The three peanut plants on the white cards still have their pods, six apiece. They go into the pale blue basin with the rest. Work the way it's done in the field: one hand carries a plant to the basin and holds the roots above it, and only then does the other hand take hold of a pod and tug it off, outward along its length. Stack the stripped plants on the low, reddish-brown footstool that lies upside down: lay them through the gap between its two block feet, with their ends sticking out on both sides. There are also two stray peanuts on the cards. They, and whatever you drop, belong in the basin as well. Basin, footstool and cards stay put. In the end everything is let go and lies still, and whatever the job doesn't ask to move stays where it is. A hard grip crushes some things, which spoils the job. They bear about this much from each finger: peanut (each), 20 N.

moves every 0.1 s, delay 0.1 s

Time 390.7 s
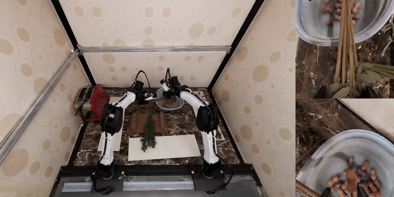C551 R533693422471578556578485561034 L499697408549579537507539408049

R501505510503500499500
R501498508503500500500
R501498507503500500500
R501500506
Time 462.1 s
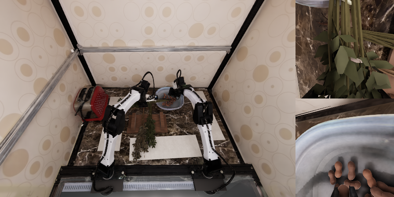C551 R547711437462579548591541504013 L489695402508591540510539408071

R501498507505497503500 L499499502
R501494506505498502500 L499500502
R502495504503498501500
R503496503503499501500
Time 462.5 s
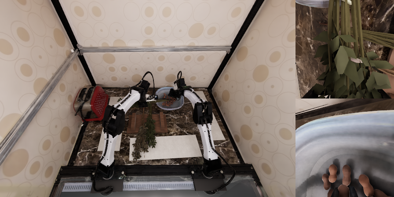C551 R547714438459578548590543506013 L489694402508591540510539408070

R503496502
R502497502
R501494501
R501490503
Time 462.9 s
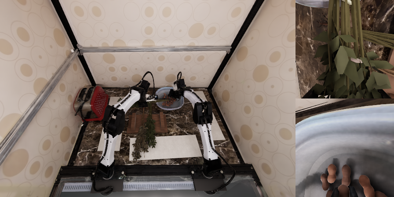C551 R546715438458577547590544507013 L489694402508591540510539409070

R501491502
R502492501
R502492501
R502492501
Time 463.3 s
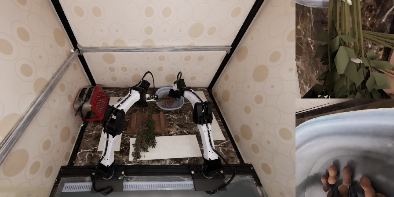C551 R546715438458577548589544508013 L489694402508591540510539409070

R501492501
R500492501
R500493500
R500497500
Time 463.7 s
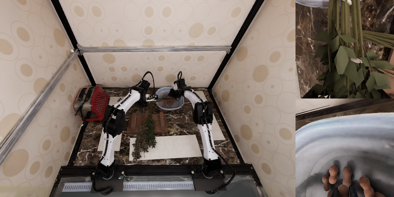C551 R547714438458576549589544509013 L489694402508591540510539409070

hold
R500503499
R500503499
R500503499
R500503499
R500503499
R500503499
R500502499
R500491499499500500522
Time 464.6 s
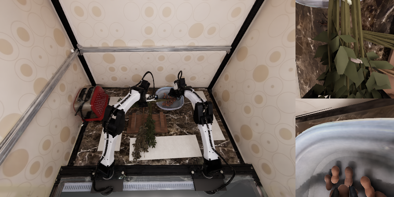C551 R547712439458576549589544509013 L489694402508591540510539409070

R501479498499500500522
R504462495503495496512 L500500500500499501490
R507448494508490492500 L500500500500499502490
R512432487512482486500 L500500500499499503490
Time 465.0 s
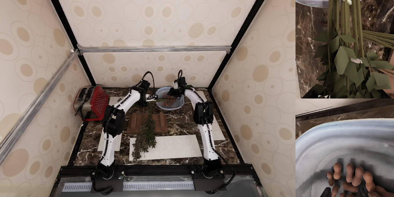C551 R547709437458577548590543510034 L489694403508591540510540409070

R517419484517477481500 L500500500499499504490
R507429479518475479500 L501503499499499503490
R496447473517475478500 L502509497497500503490
R473478465515474477500 L502513495496500502490
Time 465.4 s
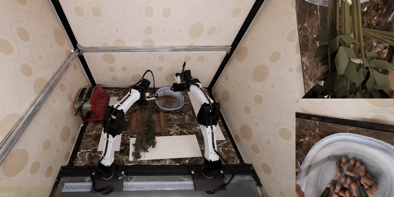C551 R551686433459575552591526534034 L489691404506590543511542410070

R453504458514473476500 L502512495496500502490
R448519468512477480500 L502511497497500502490
R457517485512482485500 L501508498
R477518511512491491500 L500503500
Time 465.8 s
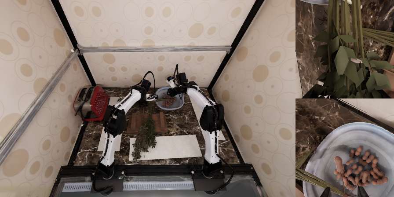C551 R537686418461578548581504559034 L489694403504592540511539409070

R491523523510497495500
R495528525507500497500 L500498501
R494537521502500497500
R496538514499501497500
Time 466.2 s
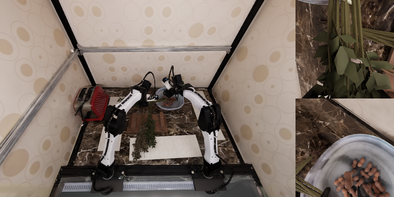C551 R533687422460574554577495564034 L489694402504592540510539409070

R498530510
R499517508
R499512508
R499513507
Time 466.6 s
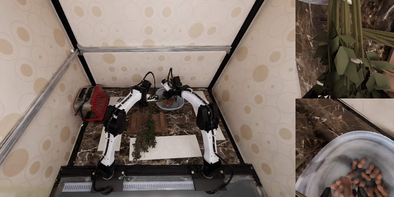C551 R533693423462576553577495563034 L489694402503592540510539409070

R499513506
R499513505
R499510504
R499503503
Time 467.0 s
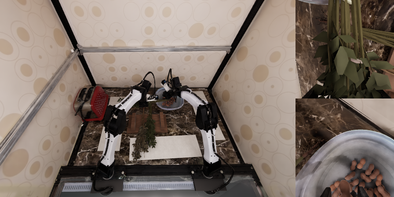C551 R533696424463576553578494563034 L489694402503592540510539409070

R499497502
R499495502
R499496500
R499498499
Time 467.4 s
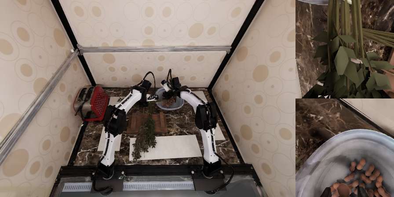C551 R533697425463576553578494563034 L489694403504592540510539409070

R499498499
R499498499
R499498499
R499498499
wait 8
R500499500500499500495
R500499500500499500495
R500499500500500500494
R500499500500500500494
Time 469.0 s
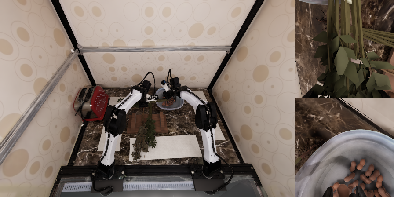C551 R533696425463576553578494563029 L489695403504592540510539409070

R500499501500500500494
R499499500500500500494
R500500500500500500494
R500503499499500500494
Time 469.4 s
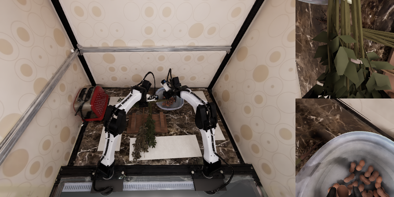C551 R532696425463576554578493563020 L489695403504592540510539409070

R500503499499500500494
R500503499499500500494
R500503499499500500494
R501502500
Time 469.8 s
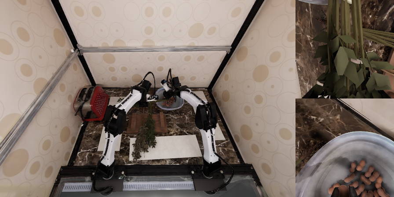C551 R532696425463576554578493563012 L489695403504592540510539409070

R496500505
R492497510
R488495515
R484496516
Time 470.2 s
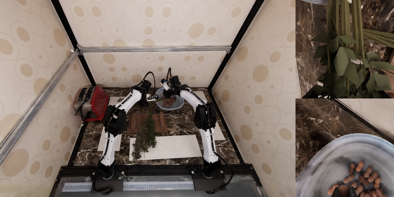C551 R532694427464576553578493563012 L489694403503591541512541409070

R485498512 L499501496498503501490
R488500508 L500501495498503501490
R500519505494505503500 L501500498
R509535507490510506500
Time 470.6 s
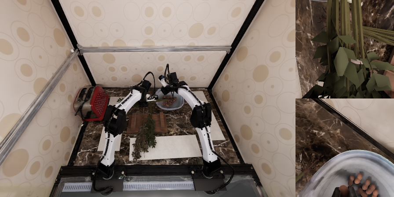C551 R527689431462573556577492564011 L488695403502592540511540409070

R517554512485517512500 L502498500
R521563517482522516500 L501498501
R525564521482524518500 L501498501
R525561521483524519500 L501498501
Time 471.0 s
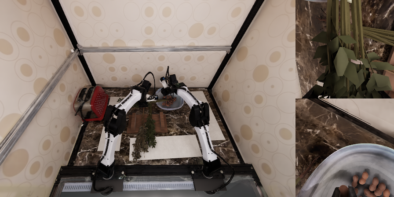C551 R530700434462577552585507553011 L488695402503592540510539409070

R516542518488519516500 L501498501
R508523515493514513500 L501498501
R502507512498509509500 L501498501
R500502508500505506500 L501498501
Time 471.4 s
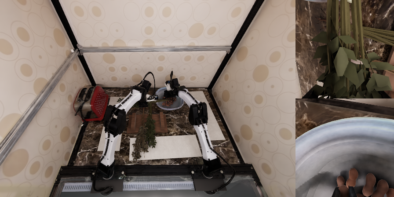C551 R536714438462579548591523534011 L488695402503592540510539409070

R500504505500503504500 L501498501
R501505504500502503500 L501498501
R501506504500502502500
R501506504
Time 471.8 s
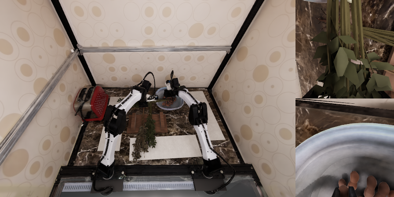C551 R536713438461578549591526531011 L489695403503592540510539409070

R502507503
R502508502
R501508500
R500507499
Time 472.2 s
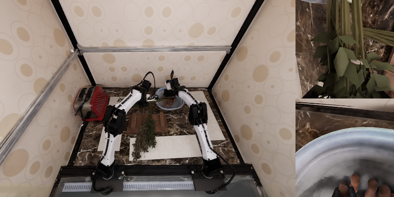C551 R535713439460577550591527531011 L489694403503591540510540409070

R500505499
R501503499
R501502499
hold
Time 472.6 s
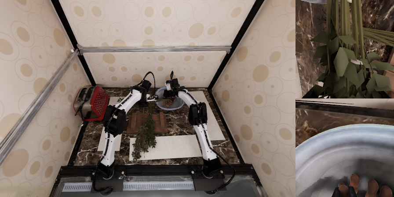C551 R535714439460577550591527530011 L489694403503591540510540409070

hold
R500490499500500500523
R501479498500500500523
R503467495500500500514
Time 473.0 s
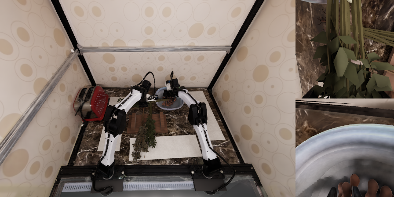C551 R535714439460577549591527530027 L489694403503591540510540409070

R505455493
R508441487
R512424482
R521415479504501500500
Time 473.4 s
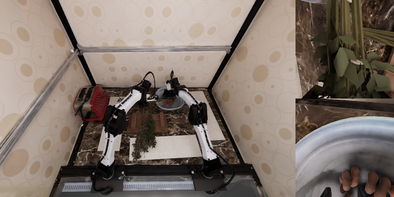C551 R536712436461580546592528529034 L489694403503591540510540409070

R528418476505502499500
R543440468502505495500 L499491498499497499490
R554463462499507491500 L499482496499495498490
R566478456497510487500 L501477486498485494490
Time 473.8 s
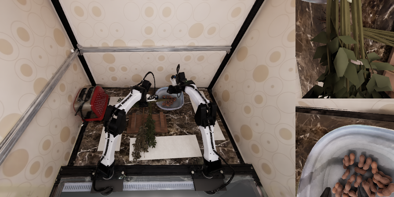C551 R545693429463580548593527526034 L489694402503592540511539409070

R573480455498511485500 L504474479498476491490
R576476455500512484500 L506478467496465487490
R578471456501511484500 L507485460495456485490
R579477456499512483500 L501490462496448484490
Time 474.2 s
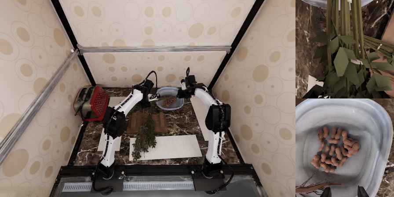C551 R565692414477586546597518514034 L493688394504593537530535411070

R573480457498511484500 L499497461494446485490
R552483465499507486500 L500505462493445485490
R537484472499504489500 L503509462492445485490
R520484483500501492500 L503510464492445484490
